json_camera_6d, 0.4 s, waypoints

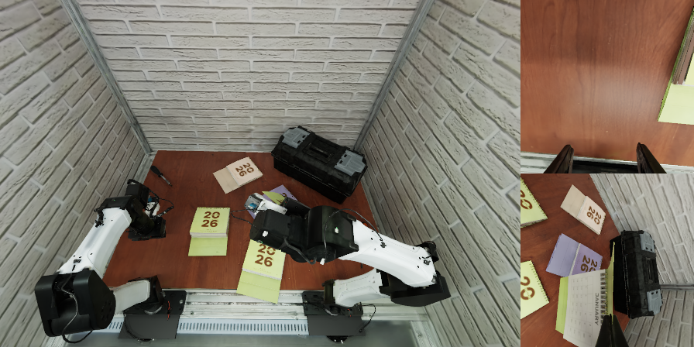R 61 93 590, -11 -26 96, 48 -86 -17, 2. L -383 228 794, -1 57 82, 99 -9 8, 53. Camera 876, 1 -63 -77
{"right": {"position": [0.061, 0.093, 0.590], "rotation": [-0.869, -0.442, -0.222, 0.481, -0.859, -0.174], "gripper": 0.002}, "left": {"position": [-0.383, 0.228, 0.794], "rotation": [-0.123, -0.818, 0.562, 0.992, -0.094, 0.080], "gripper": 0.053}}

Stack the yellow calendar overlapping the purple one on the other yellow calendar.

{"right": {"position": [-0.063, 0.119, 0.559], "rotation": [-0.891, -0.161, -0.425, 0.257, -0.950, -0.179], "gripper": 0.000}, "left": {"position": [-0.384, 0.228, 0.794], "rotation": [-0.126, -0.818, 0.562, 0.992, -0.097, 0.082], "gripper": 0.054}}
